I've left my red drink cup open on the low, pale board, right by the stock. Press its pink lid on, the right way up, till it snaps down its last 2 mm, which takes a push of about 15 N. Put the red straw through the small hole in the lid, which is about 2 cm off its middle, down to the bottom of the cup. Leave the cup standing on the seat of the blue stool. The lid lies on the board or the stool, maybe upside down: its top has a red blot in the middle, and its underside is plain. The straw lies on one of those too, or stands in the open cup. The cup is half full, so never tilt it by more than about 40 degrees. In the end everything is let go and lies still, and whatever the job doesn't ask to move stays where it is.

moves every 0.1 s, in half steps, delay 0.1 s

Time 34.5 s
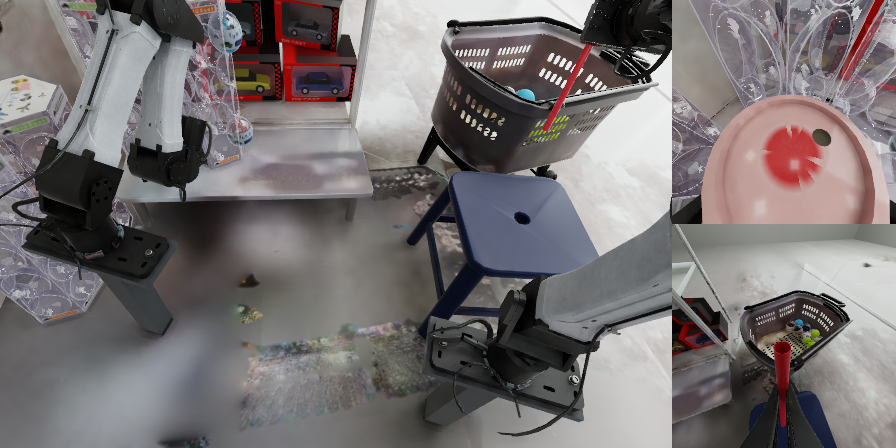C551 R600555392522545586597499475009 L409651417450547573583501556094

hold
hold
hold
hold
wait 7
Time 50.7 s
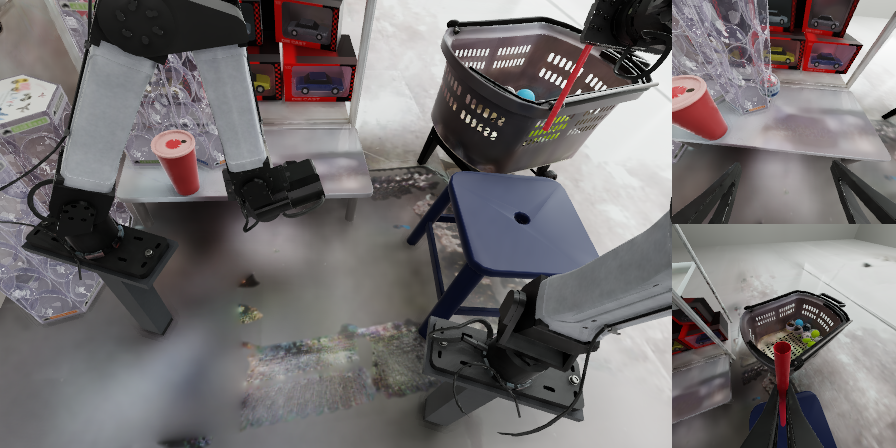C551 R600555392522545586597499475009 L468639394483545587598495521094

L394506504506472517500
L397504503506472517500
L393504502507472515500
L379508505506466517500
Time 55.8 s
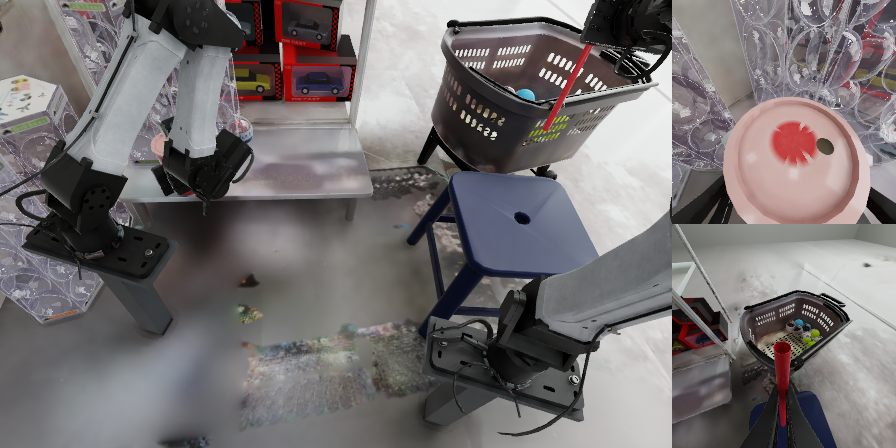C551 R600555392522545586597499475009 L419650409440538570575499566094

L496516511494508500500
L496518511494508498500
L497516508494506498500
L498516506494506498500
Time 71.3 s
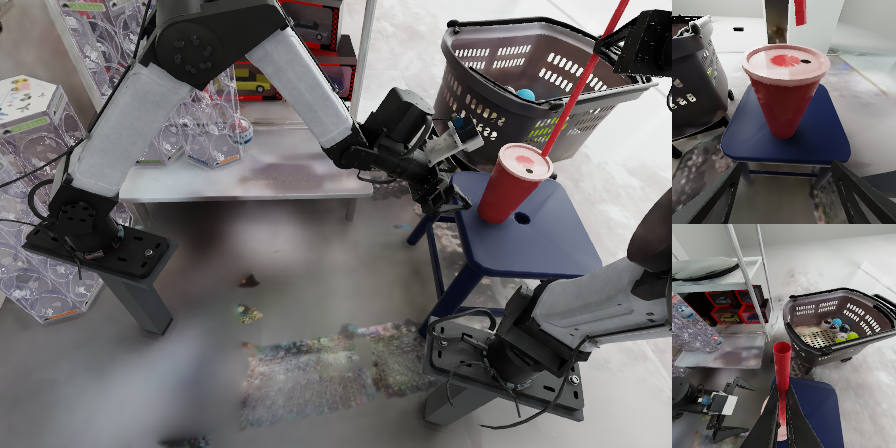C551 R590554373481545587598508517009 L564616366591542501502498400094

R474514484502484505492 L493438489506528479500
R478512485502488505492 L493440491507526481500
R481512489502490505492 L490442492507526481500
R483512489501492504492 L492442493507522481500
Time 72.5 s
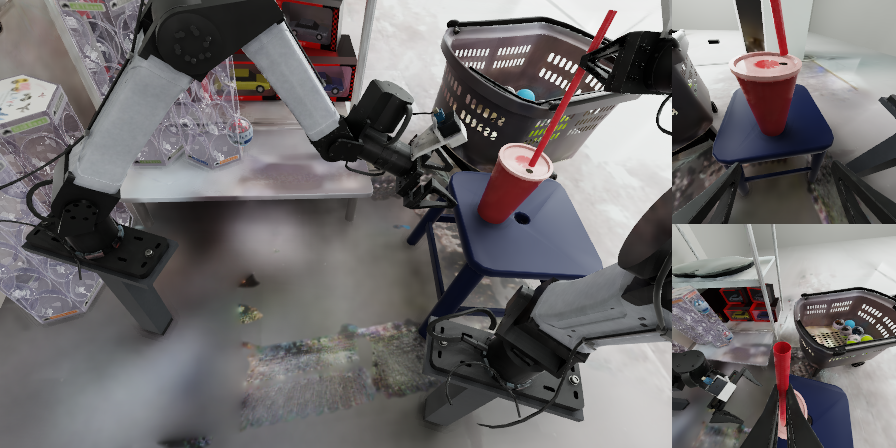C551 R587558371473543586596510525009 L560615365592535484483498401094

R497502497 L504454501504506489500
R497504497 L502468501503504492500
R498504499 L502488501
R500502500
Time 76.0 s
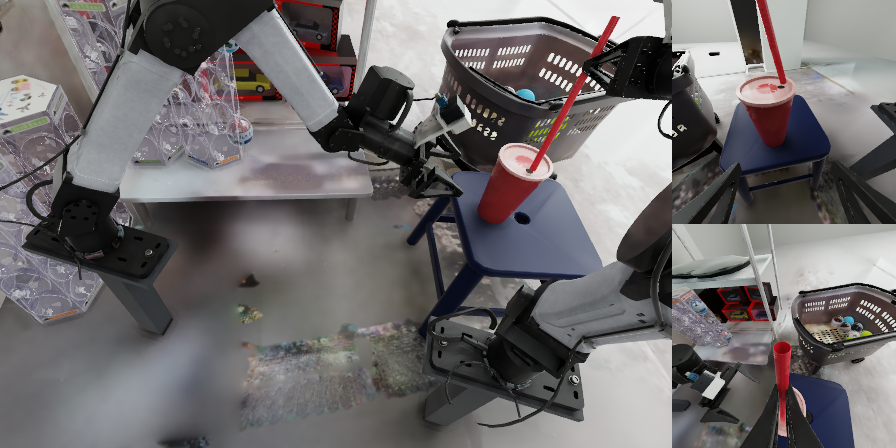C551 R589559371474544586597513522009 L560608365594531482481501402094

R505516510494498504492
R503512514494498504492
R505512517494496504492
R508514520494496504492
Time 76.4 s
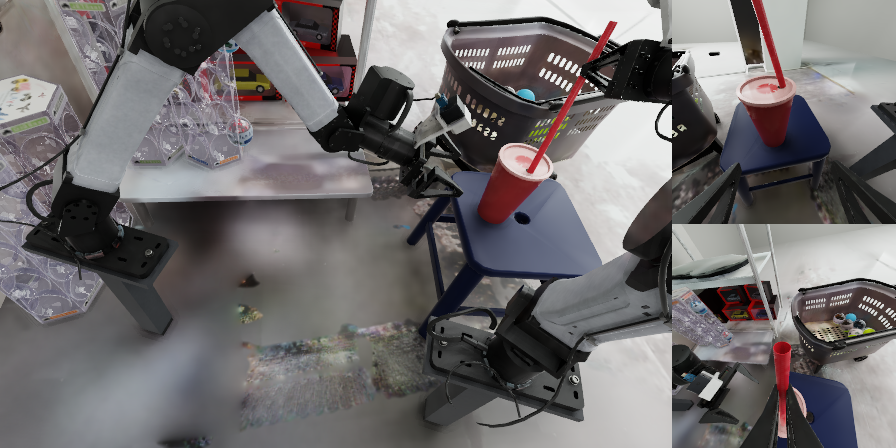C551 R589561372473545585596515522009 L560608365594531482481501402094

R510514521492498504492
R505506515
R501498509
R499496504
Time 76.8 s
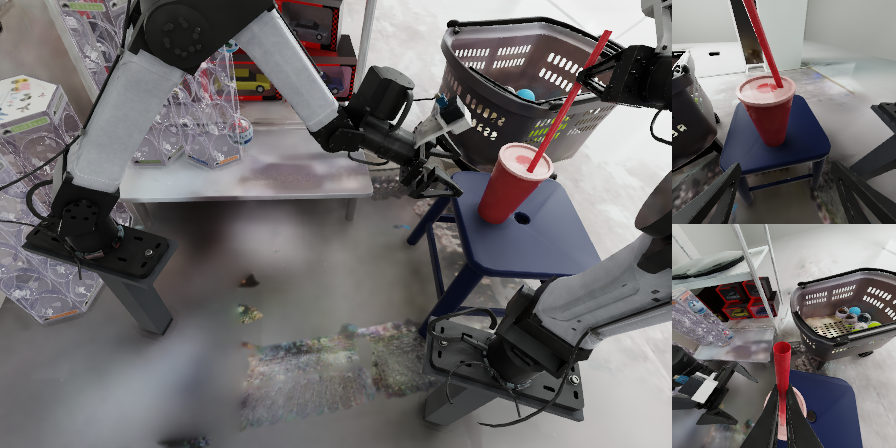C551 R591564373472547584596519521009 L560608365593531482481501402094

R498496499
R498496499
hold
R497496501
R496498501
R497496501
R499496502
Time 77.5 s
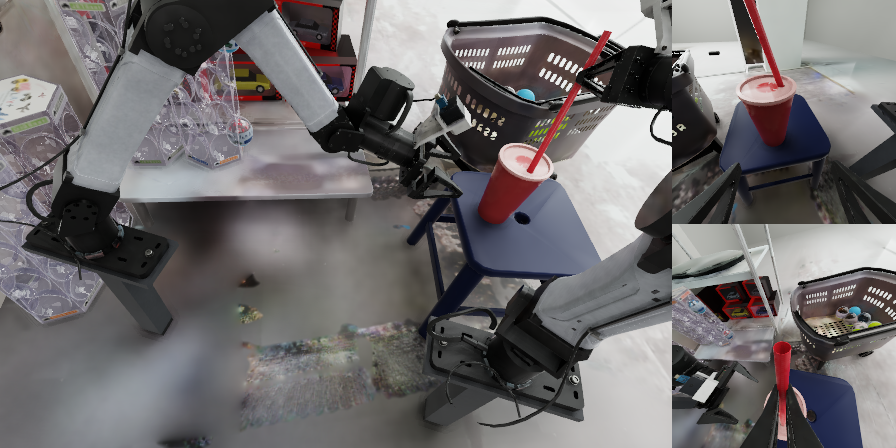C551 R591565373472547583596519521009 L560608365593531482481501402094

R499496502
R499494502
R499494502
R499494502
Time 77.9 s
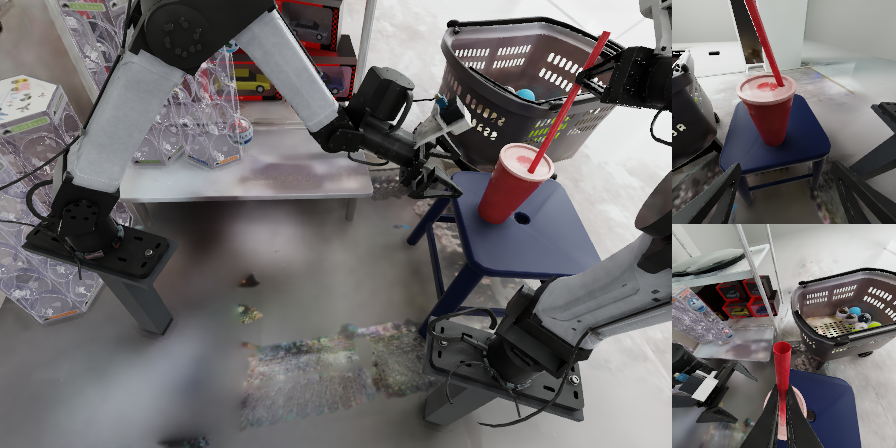C551 R591565373472548583596518522009 L560608365593531482481501402094

R499496502
hold
hold
hold
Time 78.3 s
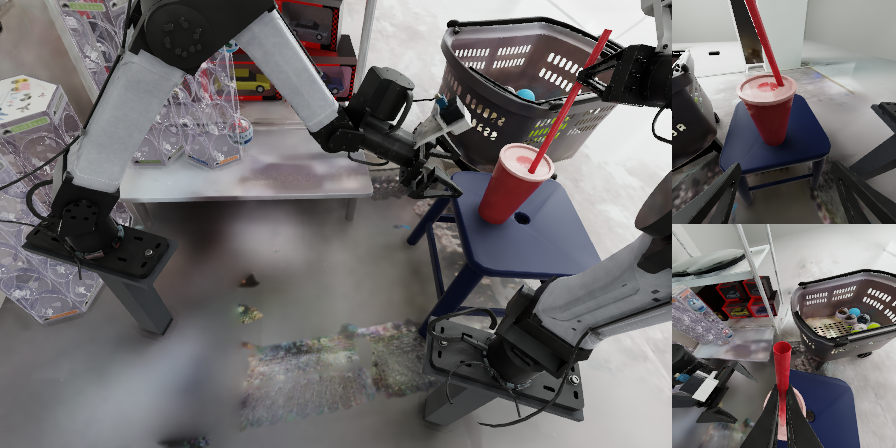C551 R591564373472547583596518522009 L560608365593531482481501402094

R496504492504500499492
R495510485509502499492
R491520473517502495492
R488528464523500496492
R486534461527500495492
R486534463532498495492
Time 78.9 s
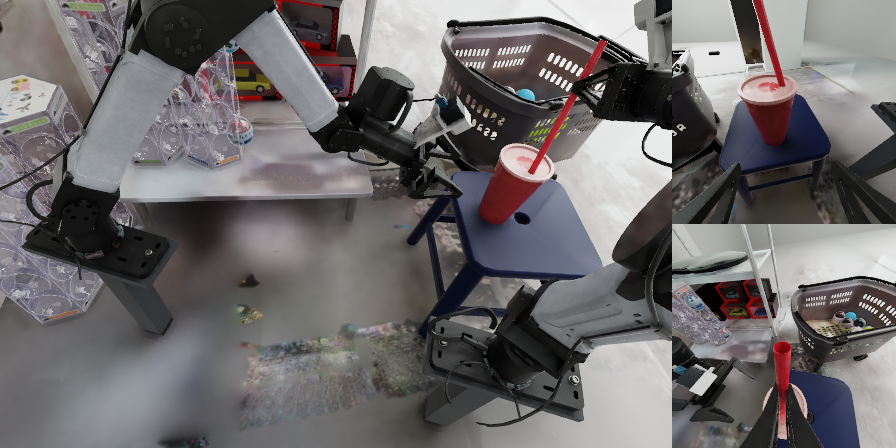C551 R589567369475543587597512522009 L560608365593531482481501402094

R483538464535498491492
R484536467538496490492
R487540472539496493492
R489538477539496493492
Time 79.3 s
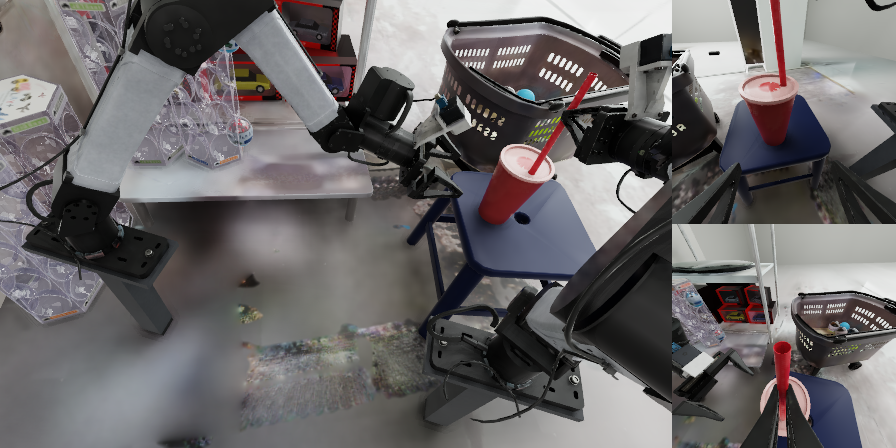C551 R587575363477530593597503523009 L560608365593531482481501402094

R492538487527496495492
R493532495520496497492
R497528501513496498492
R497534501508498503492
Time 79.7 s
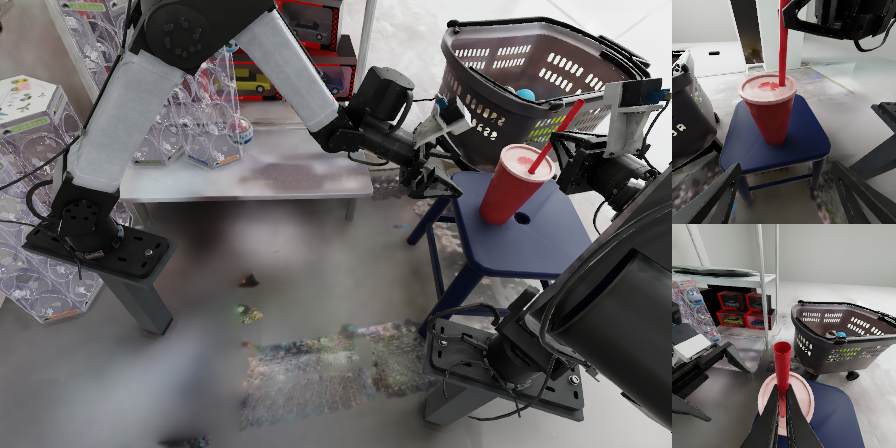C551 R586582361478519596597496524009 L560608365593531482481501402094

R498530499
R497524497
R497524497
R496528494
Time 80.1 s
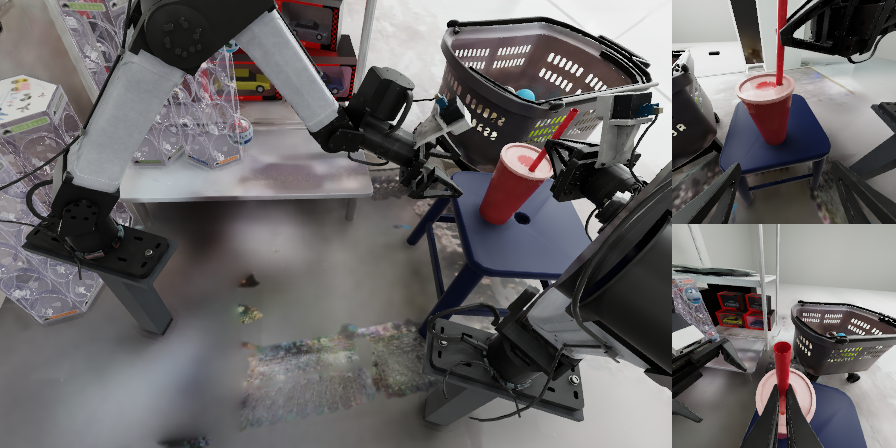C551 R586585362477517596597495524009 L560608365593531482481501402094

R496526494
R496526494
R495528496
R496526494498500506492
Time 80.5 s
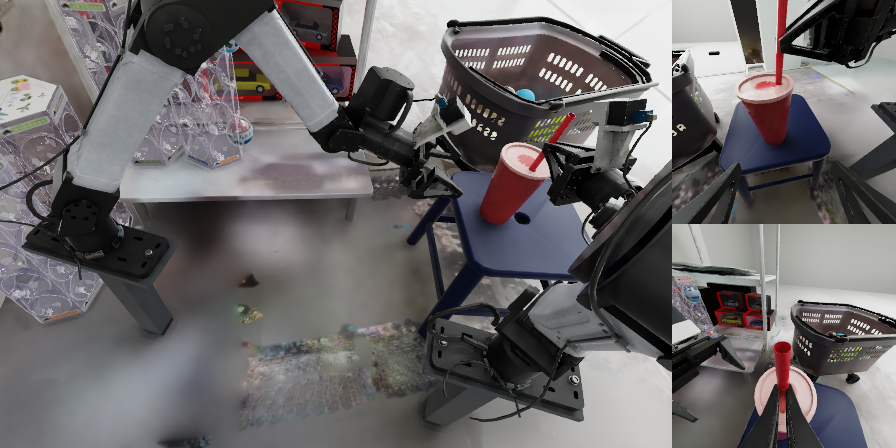C551 R587588362477517596597494524009 L560608365593531482481501402094

R496522494498500506492
R494520494
R494520494
R492520493498500506492
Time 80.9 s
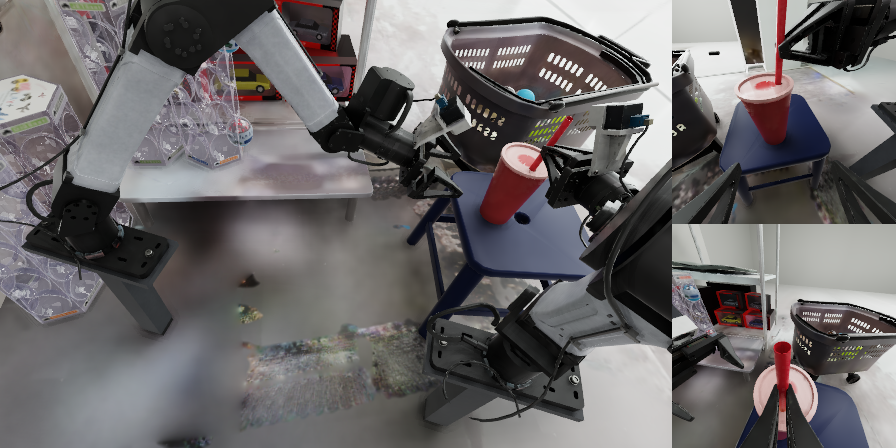C551 R587589362477516596597494524009 L560608365593531482481501402094

R492518493498500506492
R492516493497500508492
R494516494497500508492
R494516494497500508492
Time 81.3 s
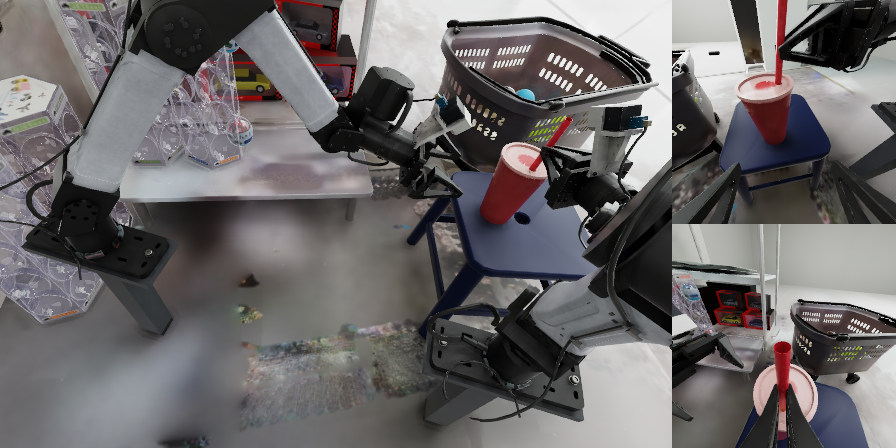C551 R587589362477516596597494524009 L560608365593531482481501402094

R494516494497500508492
R496510494
R497504497
hold
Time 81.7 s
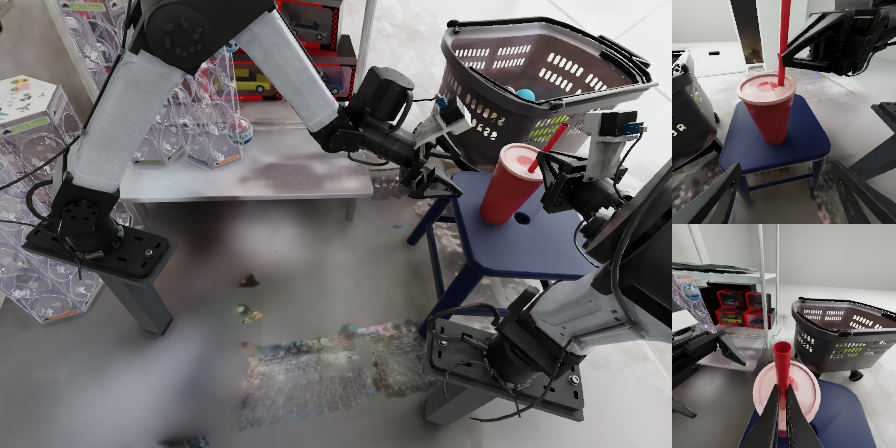C551 R586591361477517596597496524009 L560608365593531482481501402094

hold
hold
hold
hold
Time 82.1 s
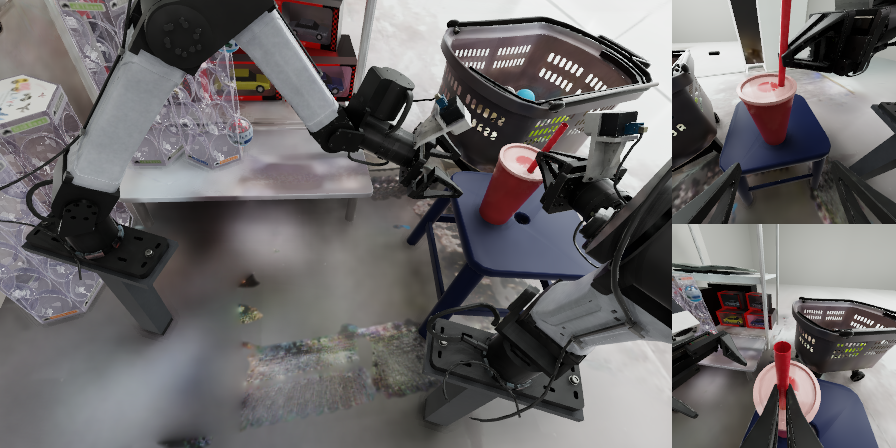C551 R586591361477516596597497524009 L560608365593531482481501402094

hold
hold
R500500500498500499540
R500500500498500499540
R502500501498500499530
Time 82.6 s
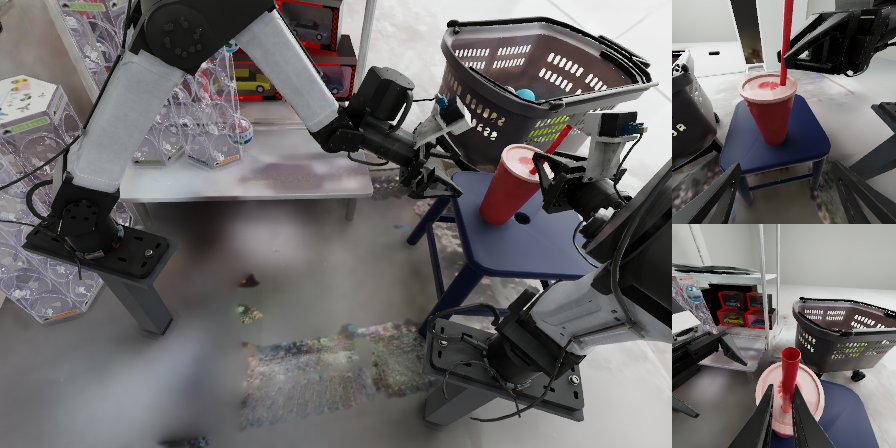C551 R586591361477517596597498524033 L560608365593531482481501402094

hold
R502496501
R502494501
R504494501
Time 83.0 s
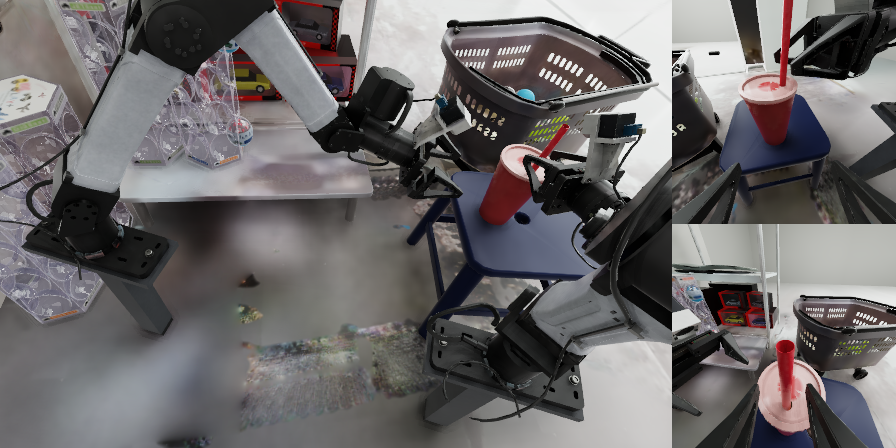C551 R585592361476517596597499524049 L560608365593531482481501402094

R503494503
R507488488
R510482472
R514464450
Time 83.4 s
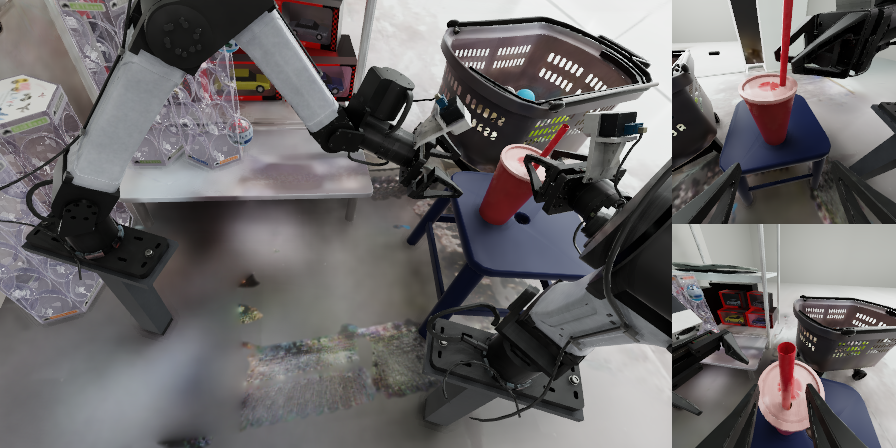C551 R586591360477517596597497524049 L560608365593531482481501402094

R509454440
R502452437498494506500
R490458439494490511500
R479476452494488517500
